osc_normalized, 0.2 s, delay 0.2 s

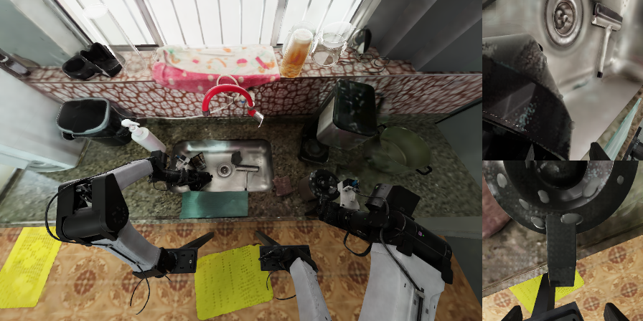R 166 -357 177, 19 -9 -98, -37 -93 1, 64. L 338 176 -1, 0 -72 -69, 7 -69 72, 45. Camera 161 -45 675, 38 -2 -92, -2 -100 1

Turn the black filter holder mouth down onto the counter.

[0.000, 0.000, 0.000, 0.000, 0.000, 0.000, -0.37, 0.000, 0.000, 0.000, 0.000, 0.000, 0.000, 0.07]
